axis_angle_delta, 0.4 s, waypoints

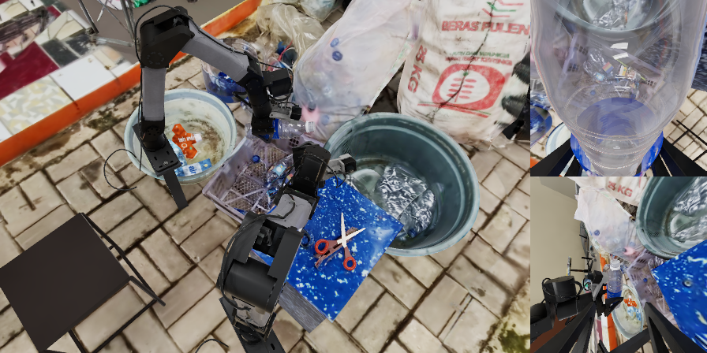R 340 -26 119, 60 64 -48, -8 -55 -83, 66. L 331 177 1, 15 -17 -97, -60 -80 5, 70. Camera -37 -421 926, 26 43 -87, 86 -50 0

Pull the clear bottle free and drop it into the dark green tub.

right position: 2.1 3.9 1.1; rotation: 0.87 -0.40 -0.30 13.6; gripper: 6.5
left position: 1.1 -0.8 6.8; rotation: -0.07 -0.17 -0.98 25.1; gripper: 6.4
